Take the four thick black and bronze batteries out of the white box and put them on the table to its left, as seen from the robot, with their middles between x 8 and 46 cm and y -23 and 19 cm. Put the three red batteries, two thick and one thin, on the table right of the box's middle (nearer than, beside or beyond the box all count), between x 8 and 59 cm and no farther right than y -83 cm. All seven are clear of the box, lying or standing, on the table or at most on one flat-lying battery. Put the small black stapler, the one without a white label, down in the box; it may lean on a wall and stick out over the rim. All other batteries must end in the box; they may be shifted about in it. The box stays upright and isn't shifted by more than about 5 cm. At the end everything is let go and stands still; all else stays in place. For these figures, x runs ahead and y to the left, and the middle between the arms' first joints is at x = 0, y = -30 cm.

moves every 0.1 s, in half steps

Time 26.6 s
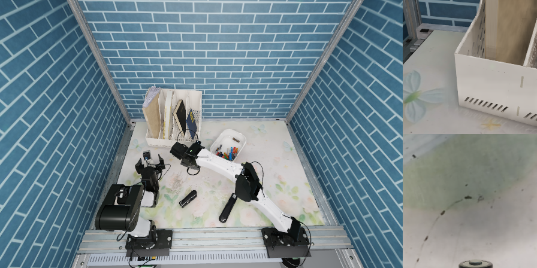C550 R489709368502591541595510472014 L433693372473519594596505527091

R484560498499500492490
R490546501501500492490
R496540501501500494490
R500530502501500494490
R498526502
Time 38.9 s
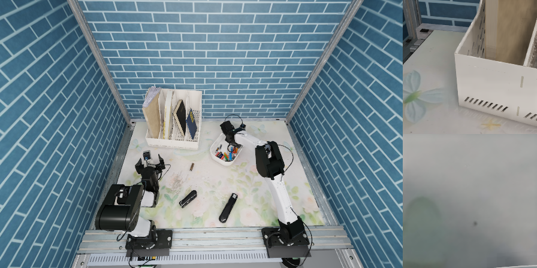C550 R561722418538579548579500438051 L433693372473519594596505527091

R497502504502500502486
R497502504502500502486
R497502504502500502486
R497502504
R497502504
R498502502
R498502502
R496502501
R496502501
R496502501
hold
R496502501
R496502501
R496502501
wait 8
R489456492
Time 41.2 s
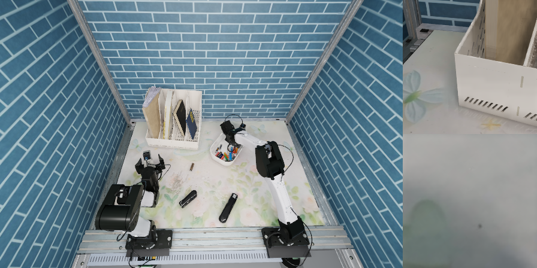C550 R560722419537579549579501438051 L433693372473519594596505527091

R478410487502498502490
R475364478
R468326471503496506490
R475344476505496507490
R467348459503496506490
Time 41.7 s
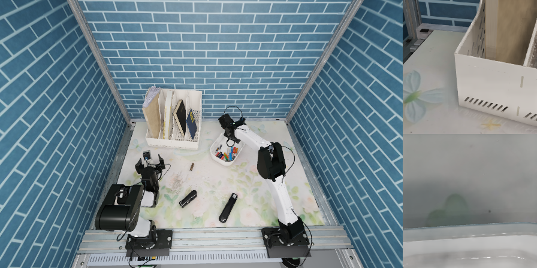C550 R556705417535580549580502440051 L433693372473519594596505527091

R462364440497496504490
R446406424490492503490
R435436416485488504490
R438462412483486506490
R463470436487492504490
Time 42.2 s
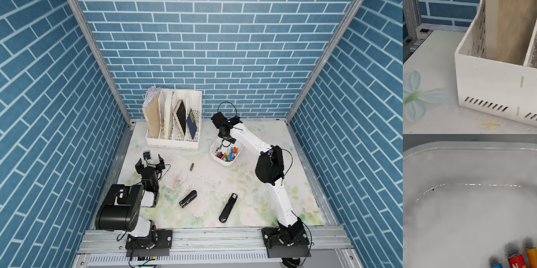C550 R544696405530584546584499446051 L433693372473519594596505527091

R464472440491494507490
R458476440491492507490
R447478432491490509490
R455474443495492507490
R452472441495492507490
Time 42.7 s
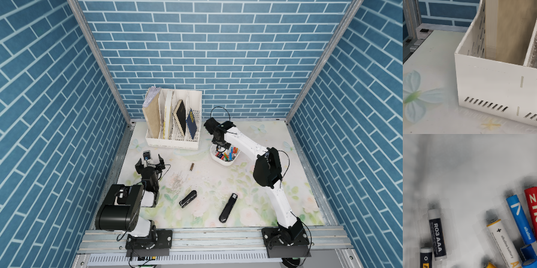C550 R534699395525587541588497452051 L433693372473519594596505527091

R452472441495492509490
R445472434493492509490
R456470441495492509490
R450470438493492509490
R450470436493492509490
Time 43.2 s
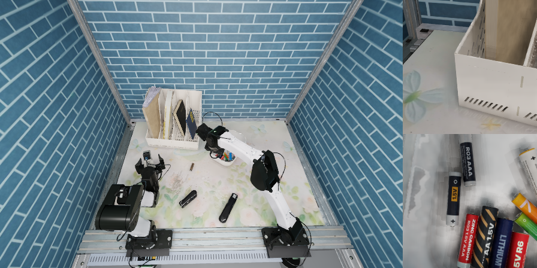C550 R523700386520590538591498459051 L433693372473519594596505527091

R445472432493490509490
R453470443495492509490
R450470442493492509490
R450472442493492509490
R440474437491492509490
